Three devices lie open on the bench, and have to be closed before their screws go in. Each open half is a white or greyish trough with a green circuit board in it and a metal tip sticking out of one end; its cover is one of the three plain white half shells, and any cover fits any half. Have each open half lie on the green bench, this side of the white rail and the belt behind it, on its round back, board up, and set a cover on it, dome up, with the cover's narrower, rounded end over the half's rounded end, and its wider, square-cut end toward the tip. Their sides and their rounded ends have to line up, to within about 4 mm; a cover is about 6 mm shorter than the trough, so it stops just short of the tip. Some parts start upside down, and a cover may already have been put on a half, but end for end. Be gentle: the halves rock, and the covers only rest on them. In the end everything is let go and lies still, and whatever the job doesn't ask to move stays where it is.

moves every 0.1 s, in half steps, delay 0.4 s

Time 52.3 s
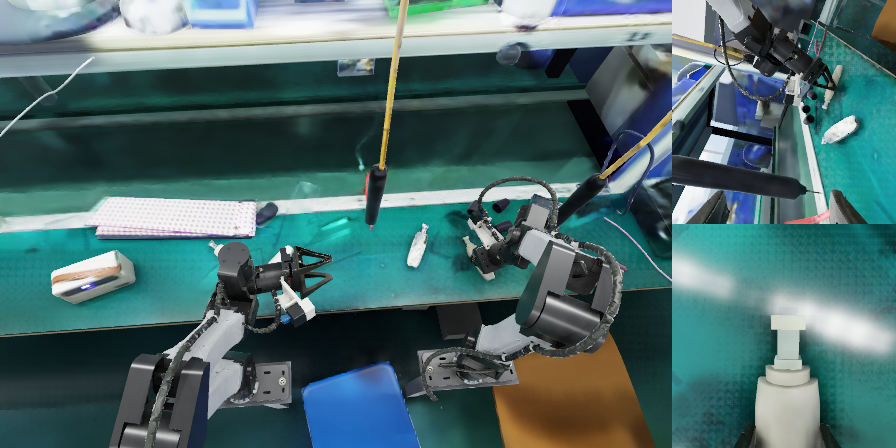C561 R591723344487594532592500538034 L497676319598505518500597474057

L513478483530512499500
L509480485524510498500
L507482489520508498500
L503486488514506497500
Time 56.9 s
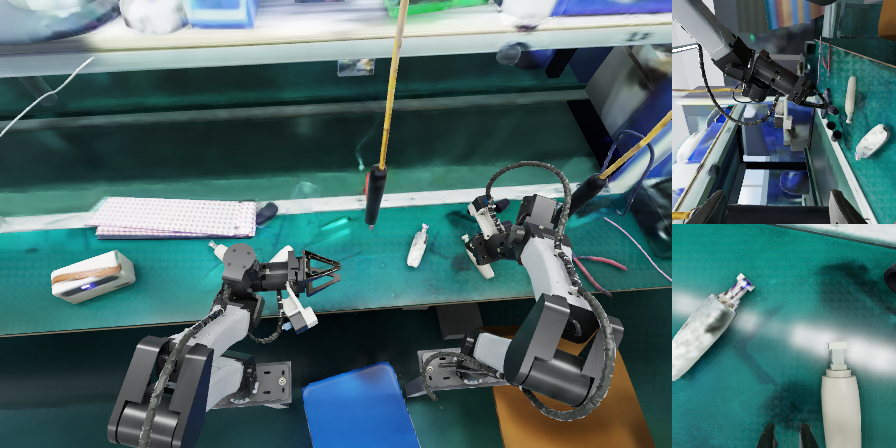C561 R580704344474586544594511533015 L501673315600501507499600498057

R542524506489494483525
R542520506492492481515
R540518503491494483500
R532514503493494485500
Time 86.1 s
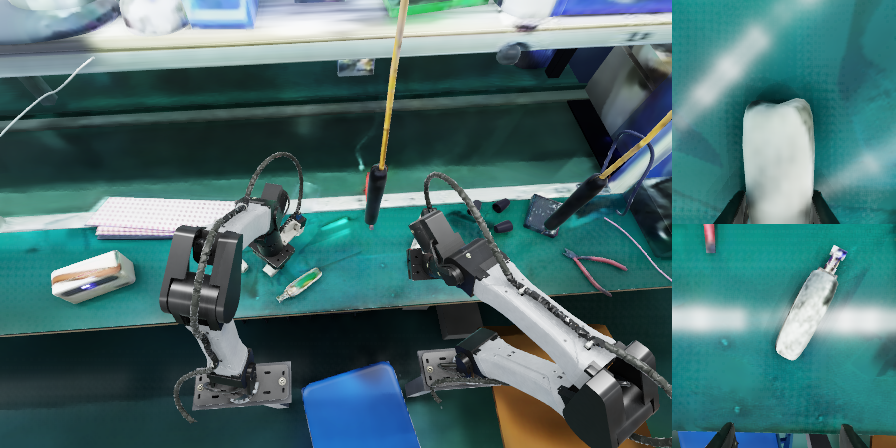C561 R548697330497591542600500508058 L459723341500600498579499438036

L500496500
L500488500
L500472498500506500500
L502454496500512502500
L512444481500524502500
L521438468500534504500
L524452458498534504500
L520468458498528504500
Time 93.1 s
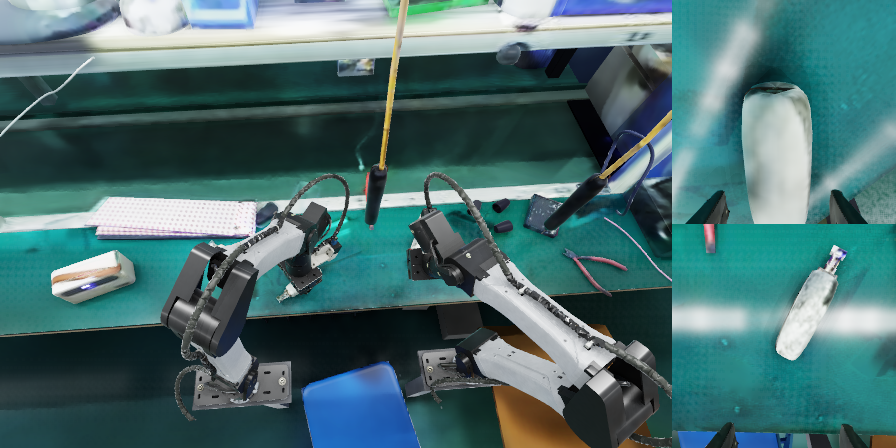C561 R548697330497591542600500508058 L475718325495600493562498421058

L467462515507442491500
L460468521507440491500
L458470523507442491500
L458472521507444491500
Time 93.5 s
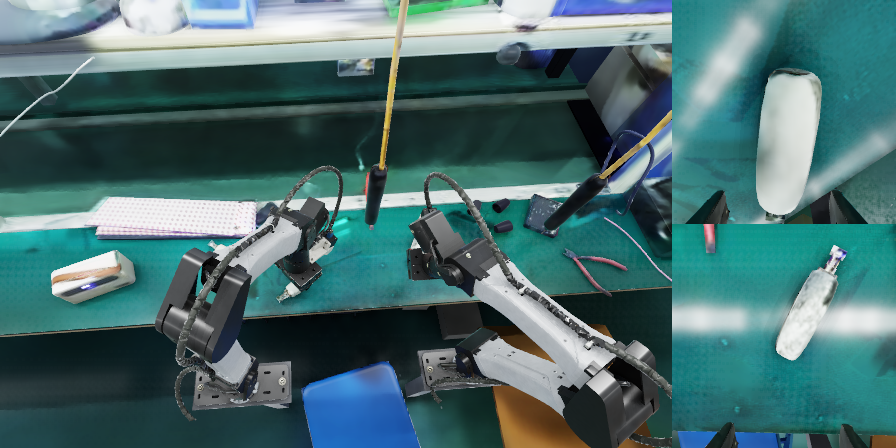C561 R548697330497591542600500508058 L474713326496600494574499433058

L458474521507444491500
L458472523509444489500
L458474524511444489500
L456476524511444489500
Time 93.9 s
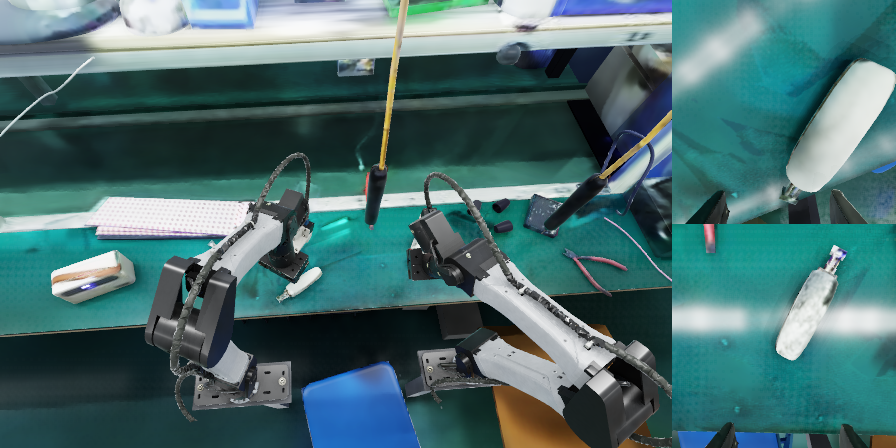C561 R548697330497591542600500508058 L466711328499600495591499458058

L458478526511444491500
L455482528511444491500
L457482530513444491500
L455484534515444491500
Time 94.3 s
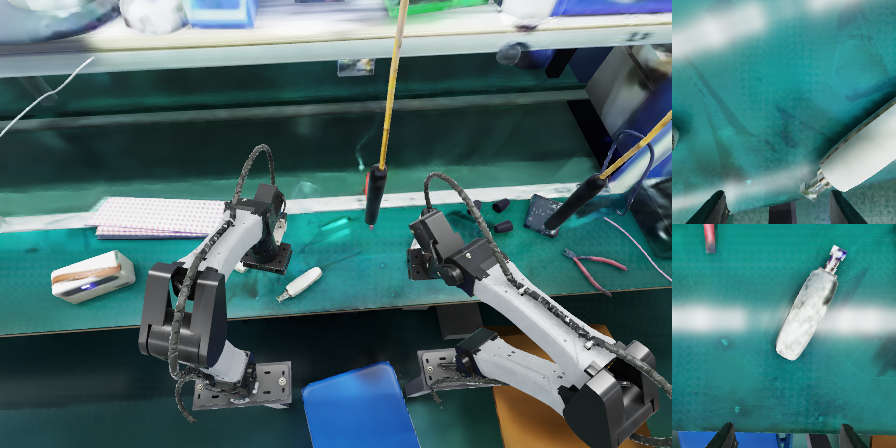C561 R548697330497591542600500508058 L457709330502600497599497485058

L455484538515444491500
L454488540515444493500
L452490540515444493500
L452496540515444493500
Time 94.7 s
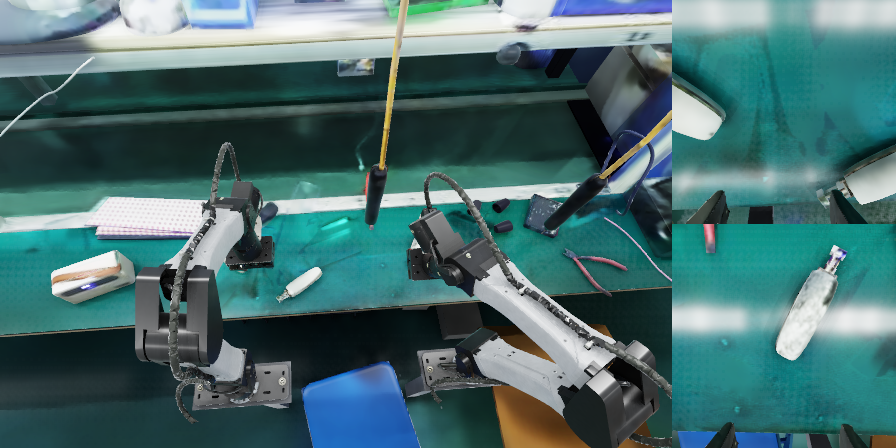C561 R548697330497591542600500508058 L449709332504600498599496514058

L450500540513444493500
L452504540513446493500
L458504541512450495500
L467500537512460495500
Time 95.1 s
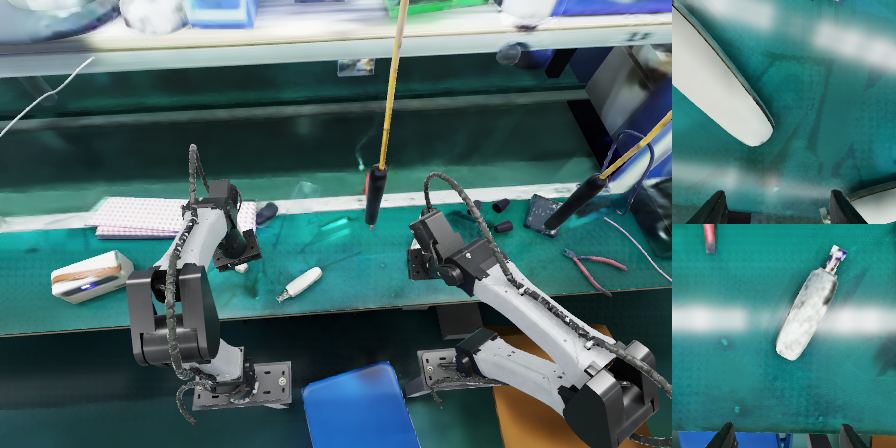C561 R548697330497591542600500508058 L441709334506600502591494541058

L473498536512466497500
L475498534512470497500
L477498530512474497500
L478498528512476497500
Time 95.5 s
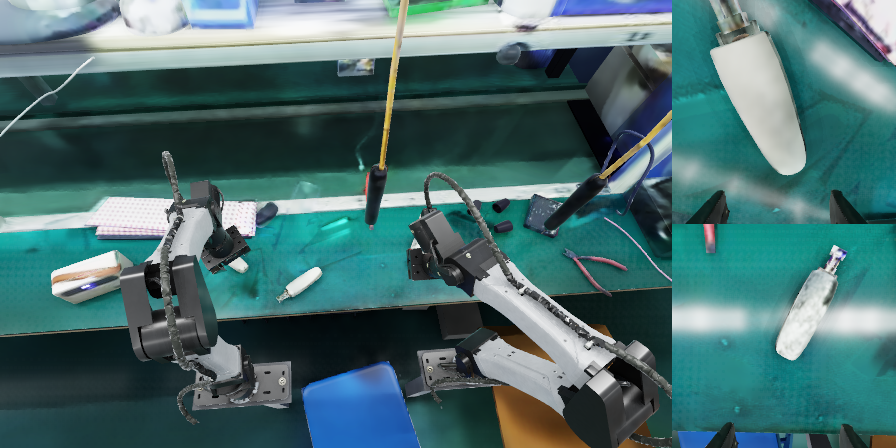C561 R548697330497591542600500508058 L435712336507600504578492562058

L482498527510480499500
L482500525510480499500
L482502525508480499500
L482500523508484499500
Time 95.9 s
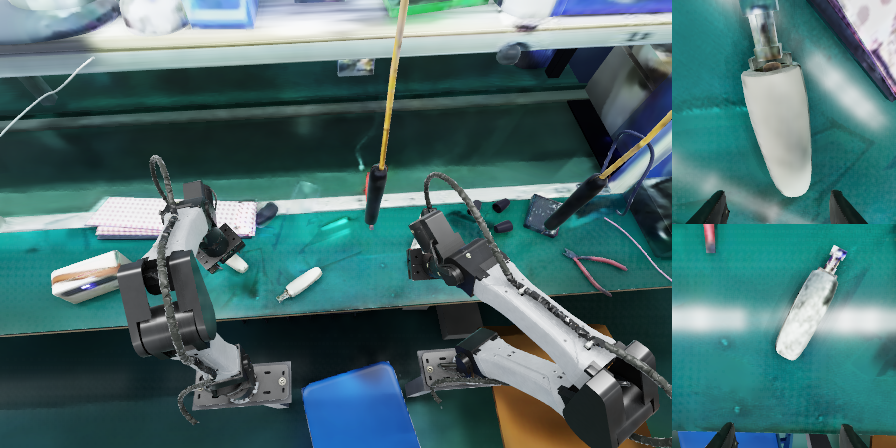C561 R548697330497591542600500508058 L432713338506600507569490572058

L486498519508490499500
L490494519510494499500
L492492517510496499500
L495492516508496499500
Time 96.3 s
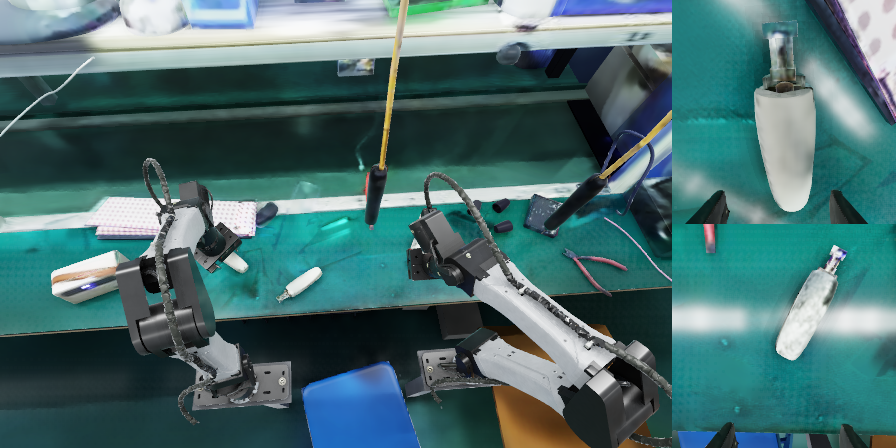C561 R548697330497591542600500508058 L430714339506599508563490577058

L495492516508498501500
L497492514506498501500
L497492512
L497494508
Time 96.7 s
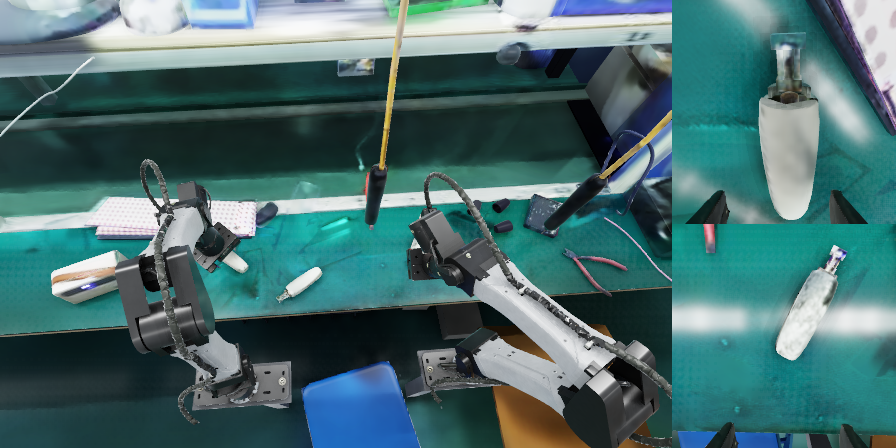C561 R548697330497591542600500508058 L429714340506599509561489578058

L497494506
L498496504
L500496502
hold
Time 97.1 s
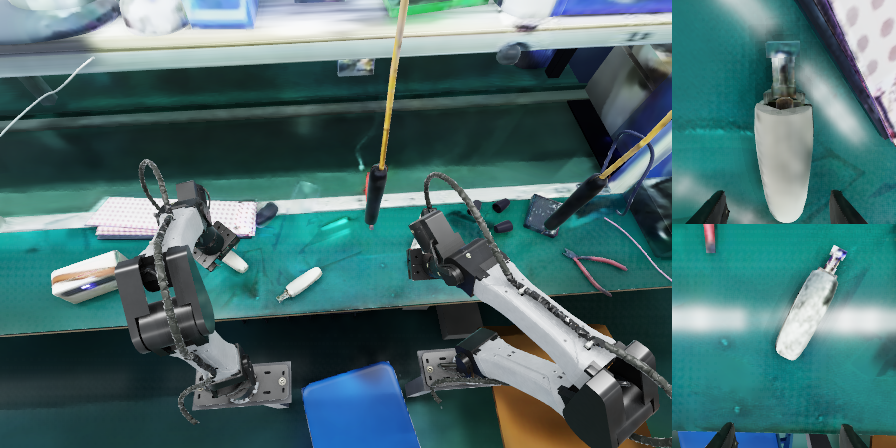C561 R548697330497591542600500508058 L429714341506599511561487579058

hold
hold
L500506502
L500514504502498500500
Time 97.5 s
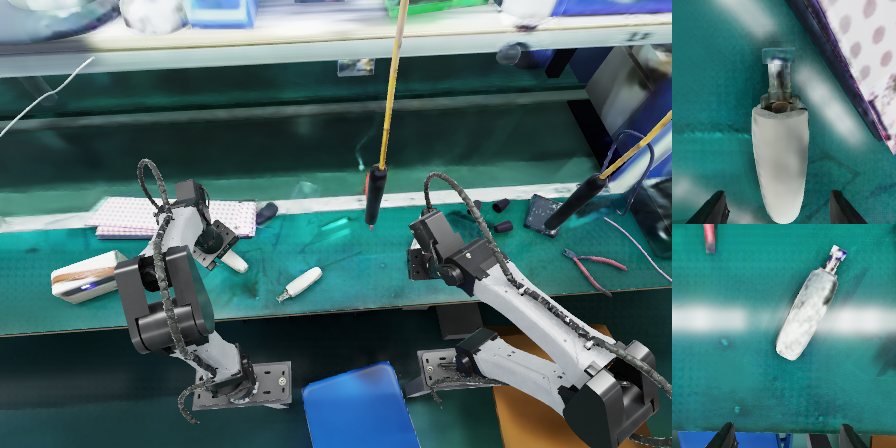C561 R548697330497591542600500508058 L429714341506599512561487579058

L499520506502498500495
L502526504500496498495
L504532498
L506538495494498497500
L507536489494498497500
L507536489494500497500
L507534489494500497500
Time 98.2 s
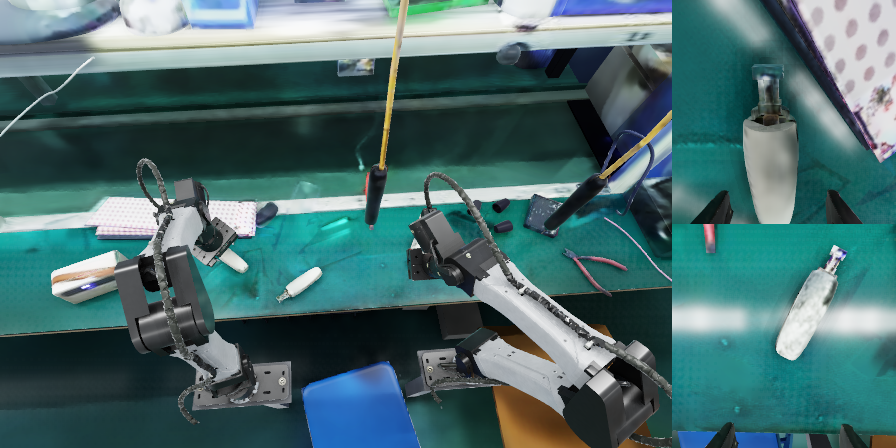C561 R548697330497591542600500508058 L428714344505599516559484579054

L507530489494500497495
L507528487492500497495
L507526485492502497494
L507524485492502497494
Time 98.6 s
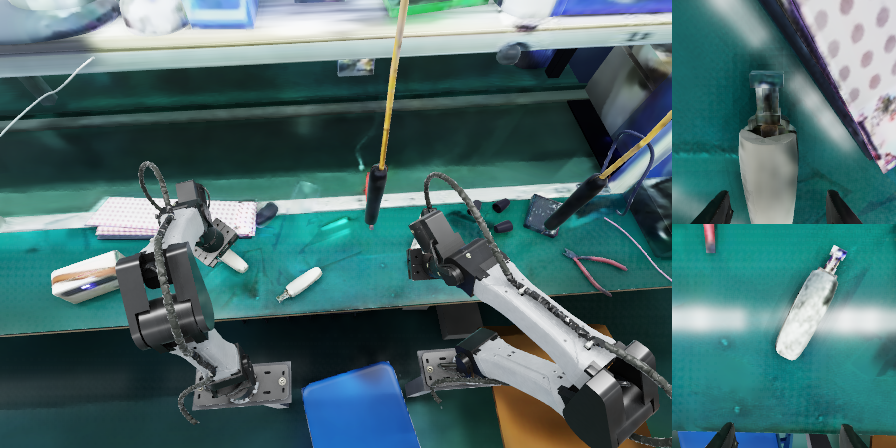C561 R548697330497591542600500508058 L428716345505599516559484579054

L507524485492502497494
L507524485492502497494
L507520487492502497494
L505512490496502500494
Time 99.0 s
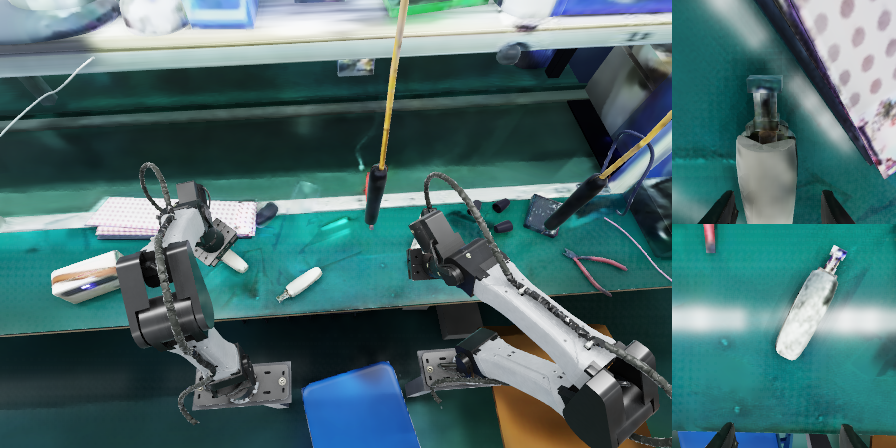C561 R548697330497591542600500508058 L428716345505598517558484579045

L502504496498500500494
L502500498500500500494
L500500498500500500494
L500500498500500500495
